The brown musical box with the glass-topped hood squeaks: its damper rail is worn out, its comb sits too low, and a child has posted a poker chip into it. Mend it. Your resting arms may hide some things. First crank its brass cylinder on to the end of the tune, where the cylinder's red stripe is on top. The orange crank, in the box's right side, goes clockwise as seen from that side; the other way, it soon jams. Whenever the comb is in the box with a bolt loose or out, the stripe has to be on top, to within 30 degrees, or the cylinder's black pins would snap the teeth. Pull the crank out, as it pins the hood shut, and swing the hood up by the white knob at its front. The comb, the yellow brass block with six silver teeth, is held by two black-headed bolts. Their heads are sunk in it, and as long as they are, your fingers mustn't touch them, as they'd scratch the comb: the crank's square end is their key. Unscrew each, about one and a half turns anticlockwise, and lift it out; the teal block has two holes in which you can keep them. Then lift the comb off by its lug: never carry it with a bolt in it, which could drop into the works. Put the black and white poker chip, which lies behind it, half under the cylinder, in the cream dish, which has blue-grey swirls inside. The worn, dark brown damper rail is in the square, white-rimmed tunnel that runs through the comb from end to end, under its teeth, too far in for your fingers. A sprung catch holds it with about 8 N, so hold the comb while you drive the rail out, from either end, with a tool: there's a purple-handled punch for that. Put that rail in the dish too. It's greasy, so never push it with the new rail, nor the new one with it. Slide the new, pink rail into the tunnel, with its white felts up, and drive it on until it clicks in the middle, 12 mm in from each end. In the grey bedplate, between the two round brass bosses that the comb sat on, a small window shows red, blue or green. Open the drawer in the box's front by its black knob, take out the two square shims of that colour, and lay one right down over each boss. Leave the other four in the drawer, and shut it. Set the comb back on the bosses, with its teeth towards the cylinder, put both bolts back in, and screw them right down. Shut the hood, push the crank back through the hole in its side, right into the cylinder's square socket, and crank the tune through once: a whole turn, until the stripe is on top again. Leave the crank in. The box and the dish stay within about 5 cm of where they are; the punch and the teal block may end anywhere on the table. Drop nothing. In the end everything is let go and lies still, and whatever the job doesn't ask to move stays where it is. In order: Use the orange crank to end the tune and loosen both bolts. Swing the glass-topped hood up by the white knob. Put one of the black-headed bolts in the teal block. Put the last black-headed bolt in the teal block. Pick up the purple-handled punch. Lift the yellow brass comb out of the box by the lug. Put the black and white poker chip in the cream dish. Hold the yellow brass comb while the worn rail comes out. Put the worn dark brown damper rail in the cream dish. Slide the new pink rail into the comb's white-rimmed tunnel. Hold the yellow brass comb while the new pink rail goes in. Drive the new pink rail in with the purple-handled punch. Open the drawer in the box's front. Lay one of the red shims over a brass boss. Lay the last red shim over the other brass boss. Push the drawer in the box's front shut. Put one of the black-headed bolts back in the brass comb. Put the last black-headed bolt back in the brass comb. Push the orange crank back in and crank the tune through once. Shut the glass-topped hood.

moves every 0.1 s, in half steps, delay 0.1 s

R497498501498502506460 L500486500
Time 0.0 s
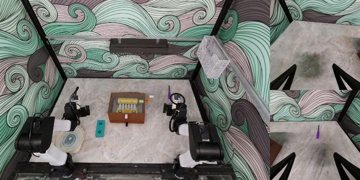C549 R563701390502540592600500498095 L406711389490552585599499512095

R495498502496504511460 L500474500
R490492503492510520470 L516456481501500503460
R484484507491512529490 L533440466504502506460
R483474510493514529495 L537442461503502508464
R488474508493516529500 L538466444497500507484
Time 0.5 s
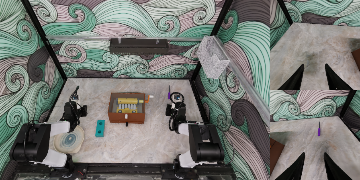C549 R560702390500546589599510494047 L411702386492549587600501509049

R490480504490518530500 L534490432492496510492
R490482503490518530500 L540498421489494511500
R492482503492514525500 L524500441492492510500
R491480505494514526500 L519496443494490510500
R491480505492516525500 L519498436494490510500
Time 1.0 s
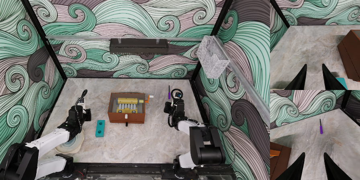C549 R559701390500553585596525485047 L420698375492550586600506506041

R486476507493516529500 L532494426493492512500
R489474506495514524500 L519492443496492509500
R490476504495514524500 L513496445494488510500
R488476504494514526500 L517492442495486513500
R487474506493514529500 L534482436497490514500
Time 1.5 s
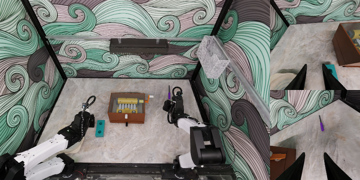C549 R556700391498558581589537475047 L430698362492553584599513502041

R489474506495512524500 L520474456501488509500
R487476506495512524500 L519472464503484510500
R483478504493512527500 L527476465504484512500
R481476505492512531500 L549474459503488514500
R483478506495510524500 L529476471504486510500
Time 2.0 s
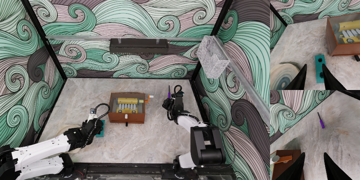C549 R555698391496562578580549466047 L443695353491555583598520497041

R483480504492510525500 L527476481507484509500
R481484503491512527500 L536480486507486509500
R481482505490512530500 L559480487506490513500
R483486506492510525500 L542480491507492509500
R483490504490510524500 L542480497507490509500
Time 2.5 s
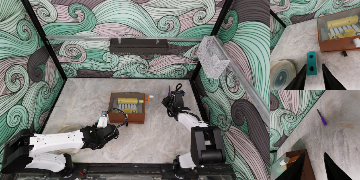C549 R552695392491565575568559457047 L456694349487555583597525499041

R481494503487510527500 L546482499508492512500
R479490504486512529500 L569482500507494514500
R483490506490510524500 L550482499506496511500
R483490504490510524500 L546482499508496512500
R481492503487510527500 L548480500507496514500
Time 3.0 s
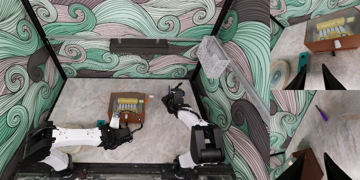C549 R550694393487568572557564449047 L468693348485555582596529499041

R479490504486512529500 L569482500507498516500
R483488504490510524500 L550484499507498514500
R484490502490510524500 L544484498507498516500
R484492502490510524500 L539484499506498517500
R485490505490510524500 L548484500506500517500
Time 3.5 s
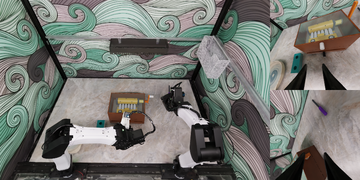C549 R548693393482571568544568442047 L483693348483554582595532498041

R486490507491510522500 L541486499509500516500
R489490506493508519500 L523488501509500516500
R484488507490510526500 L507486503507498514500
R480486507484514535500 L494486504507498514500
R483486506488512530500 L490486504508498512500
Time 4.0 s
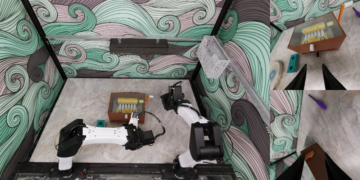C549 R545692393475572565531570435047 L490692347482554582594535497041

R483488506486514531500 L490488503509500510500
R484490502486514531500 L492488503509500510500
R485488505486514531500 L492490503507500509500
R484486507485514533500 L494492504507500509500
R484486507484516535500 L497494503504500506500
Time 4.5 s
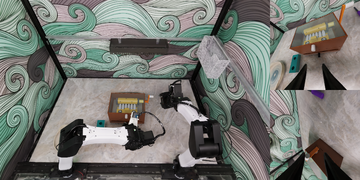C549 R542691394468572562513568428047 L489692347480552583592538498041

R484486507485516533500 L499496502
R490490504490512524500
R497492503494508515500
R500492504496504509500
R502494505
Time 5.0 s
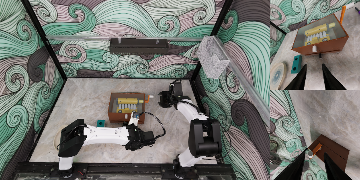C549 R540690394462571560500565424047 L489691348479550584592540499041

R502494505
R502494505
R502494505
R503496503
hold
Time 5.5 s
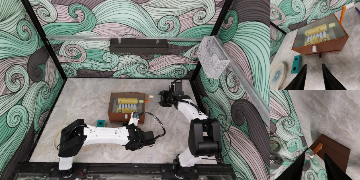C549 R541689395461570560498564423047 L489691348479550584592540499041

hold
hold
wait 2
R491500507 L499506508
R481502514 L497510518
R458506524 L493522540
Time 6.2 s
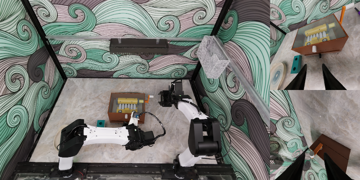C549 R540690396461571559498563423047 L490691348481550584592538499041

R445506530 L487534555
R450502527 L482532551
R463494522507504499500 L488526545
R474490516507506499500 L496522537
R475490514507506499500 L495522535
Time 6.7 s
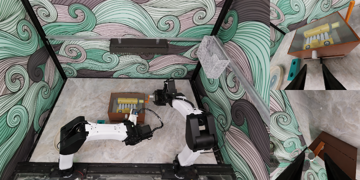C549 R532691398460572557498562421047 L488696356479550584592540500041

R476492512507504499500 L493520534
R482492512507502499500 L496516522
R491494512505504498500 L495516517
R496494511505504498500 L494518515
R496494509505502498500 L491520518
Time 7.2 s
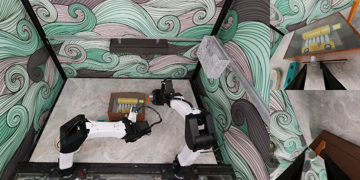C549 R529691399460571558498562422047 L488697360480549585592539499041

R496494509505502498500 L490522520
R496494509505500498500 L490522520
R497494507505500498500 L491522516
R498496506 L492520510
R499498504 L493518506
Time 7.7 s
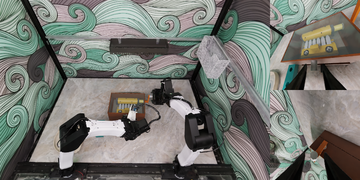C549 R529690400461571559498563423047 L487698363480549585592539500041

L493518501
L492518503
L490518503
L493514501
L497508501
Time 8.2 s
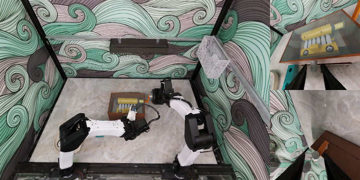C549 R529690400462570560498564423047 L486700364480550584592540499041

hold
hold
hold
hold
hold
R501500498500500500460
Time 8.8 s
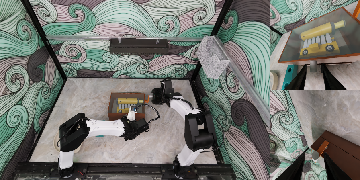C549 R529690400462570560498564423047 L486700364480551584592540498041

R501500498500500500460
R501500498500500500474
R501502498500500500486
R501502498500500500486
R501500498500500500486
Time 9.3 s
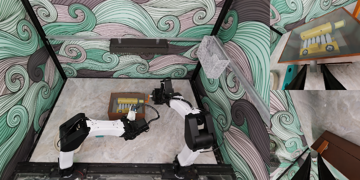C549 R529690400462570560498564423015 L486701364480551584592540498041

R499500504
R496498509
R498498521
R499500530
R498506538
R501512541
R499524547
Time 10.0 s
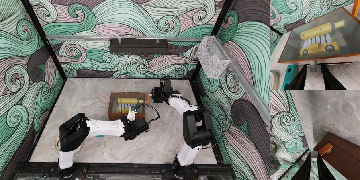C549 R529691405463571560498564423015 L486701364480551584592540498041

R498532549
R497544544
R496548537
R497554525
R498558516
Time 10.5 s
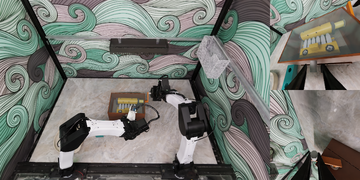C549 R528701414464571560498564423015 L486701364480551584592540498041

R498558506
R499556497
R499550493
R500542489
R499538487
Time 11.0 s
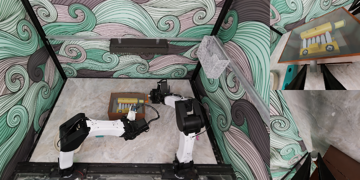C549 R528708414463570561498565424015 L486701364480551584592540498041

R500534485
R500534483
R500530485495498502490
R501534481493500501490
R502536479491500501490
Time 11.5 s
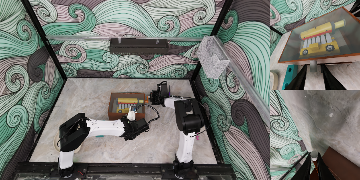C549 R528710414462568563498567426015 L486701364480551584592540498041

R501536477491500501490
R503534477489500500490
R504530480489500500490
R506528481489500500490
R504528480489500500490
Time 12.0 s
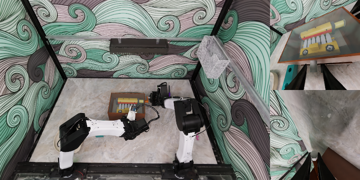C549 R528711413462567563498568426015 L486701364480551584592540498041

R503528482489500500490
R503528482489500500490
R503526482489500500490
R501520486492498499490
R500512489494498500490
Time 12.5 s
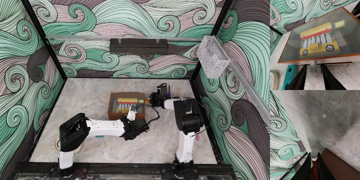C549 R528714411462570561498565424015 L486701364480551584592540498041

R500504496
hold
hold
R501496503
R501494503
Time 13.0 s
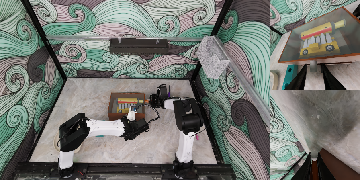C549 R528716410462571559498563423015 L486701364480551584592540498041

R500494504
R500494504
R500494504
R500494504
R500494504
R500498500
R501500498
R499506491
R500512485
R499516476
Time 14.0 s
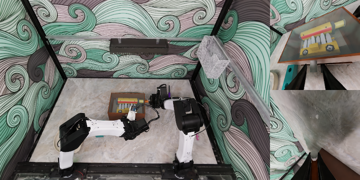C549 R528717409461571558499563422015 L486701364480551584592540498041

R500514474
R499508470505504498490
R500508468
R500506468
R503500482503506499490
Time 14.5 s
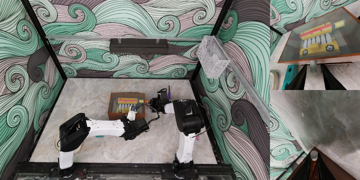C549 R528720403459570558499564423015 L486701364480551584592540498041

R505498483501506498490
R505498483501506498490
R503498477501506498490
R502498479501506496490
R504496480500506496490
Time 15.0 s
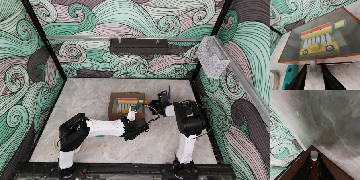C549 R527720400458570558499564423015 L486701364480551584592540498041

R504496480500506496490
R505494483500506496490
R505496487501506496490
R505496493502506494490
R506496496502506494490
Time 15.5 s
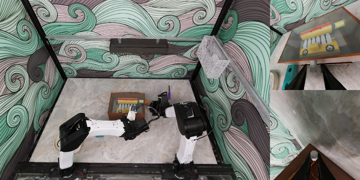C549 R527720398458570558498564423015 L486701364480551584592540498041

R506496496500506494490
R506496496500506494490
R506496496500506496490
R503498497
hold
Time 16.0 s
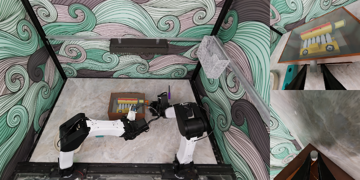C549 R528720397461570559499564423015 L486701364480551584592540498041

hold
hold
hold
hold
hold
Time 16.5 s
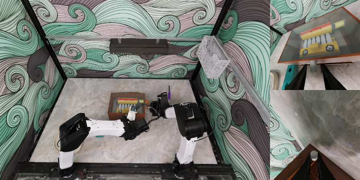C549 R528720397462571560498564423015 L486701364480551584592540498041

R503498499
R507498499
R513498499501500498490
R518498499
R520498499
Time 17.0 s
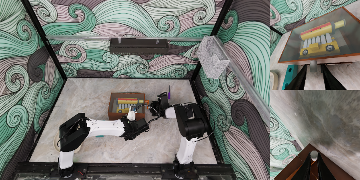C549 R529720396462571559498563423015 L486701364480551584592540498041

R524498499501500496490
R524498499
R522498498503500497490
R520498499
R514498501
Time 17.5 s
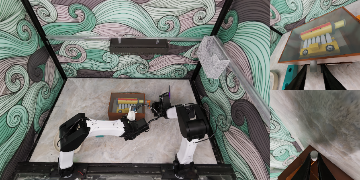C549 R532720396464572560497563423015 L486701364480551584592540498041

R509498504
R507500505
R505498504
R505498504
R503498503
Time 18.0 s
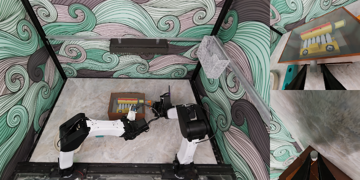C549 R533720396465572560497563423015 L486701364480551584592540498041

R500498504
R498496506
R496496505
R496496505
R498496506
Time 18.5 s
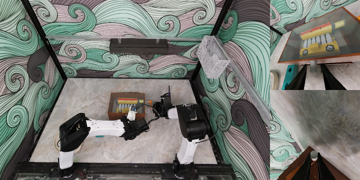C549 R534720396465572560498564423015 L486701364480551584592540498041

R498496506
R496496505
R499496504
R499498504
hold
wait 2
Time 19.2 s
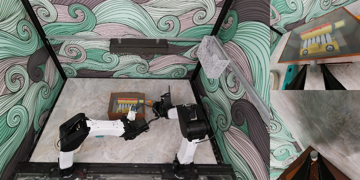C549 R534719396465571561498564424015 L486701364480551584592540498041

hold
R501498492
R504496484498502499490
R503492475
R503486467
R501476460
R500470457
